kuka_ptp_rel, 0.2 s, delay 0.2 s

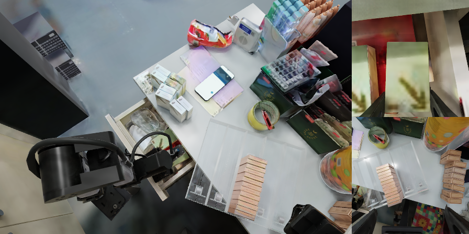R joints -12 77 99 -85 -6 -11, 273 -243 766, 48 2 -88, 2 -100 -2, 92. L joints -32 101 8 33 -6 -9, 216 92 381, 50 -18 -85, -35 -94 -1, 56. Camera 150 -1 1218, 25 20 -95, 64 -77 0

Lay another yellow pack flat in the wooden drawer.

L: PTP_REL {A1 0.25, A2 0.12, A3 -0.11, A4 0.36, A5 0.36, A6 0.09}
L: GRIP(70.9)
